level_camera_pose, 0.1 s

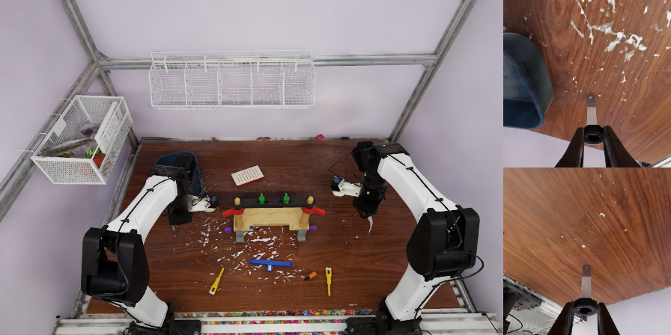R 349 745 426, 13 99 -10, 58 0 81, 20. L -225 771 423, -16 98 11, 23 14 -96, 20. Camera 886, 0 78 63, 100 0 0
R587686356513599490558500581020 L444693356484598511523514404020

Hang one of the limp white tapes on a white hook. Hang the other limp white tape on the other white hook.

R587687357514599490558500581008 L444690356482597518529523407007
